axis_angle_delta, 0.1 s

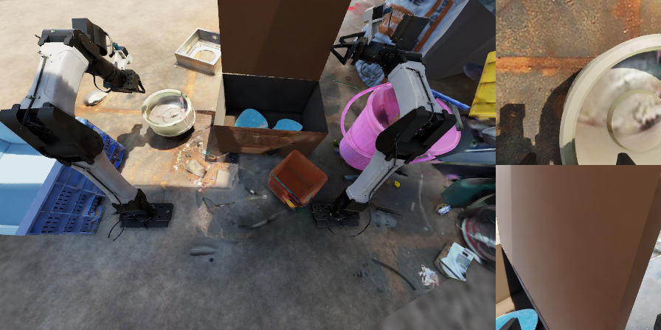R 551 -339 364, 60 78 -16, 78 -62 -9, 87. L 446 436 222, 39 -4 -92, -4 -100 3, 49. Camera -84 16 710, 39 -5 -92, -1 -100 5

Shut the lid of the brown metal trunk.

right position: 3.3 -0.3 1.9; rotation: 0.98 -0.09 -0.15 7.6; gripper: 8.8
left position: -4.3 -0.3 1.3; rotation: 0.99 -0.07 0.15 3.6; gripper: 5.0
